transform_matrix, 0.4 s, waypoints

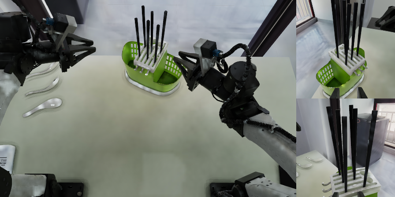R 354 -91 290, 67 74 -4, 74 -67 -3, 21. L 371 160 317, 36 -90 -26, -93 -37 0, 20. Camera -21 2 840, 41 -1 -91, 0 -100 1
right matrix: 0.049 0.744 0.666 0.354 0.013 -0.667 0.745 -0.091 0.999 -0.028 -0.042 0.290; gripper: 0.021
left matrix: 0.098 -0.928 0.359 0.371 -0.245 -0.372 -0.895 0.160 0.965 0.000 -0.264 0.317; gripper: 0.020

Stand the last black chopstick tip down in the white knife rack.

right matrix: 0.059 0.759 0.649 0.327 0.039 -0.651 0.758 -0.116 0.998 -0.019 -0.068 0.292
left matrix: 0.101 -0.927 0.360 0.370 -0.242 -0.374 -0.895 0.160 0.965 0.004 -0.262 0.316; gripper: 0.021
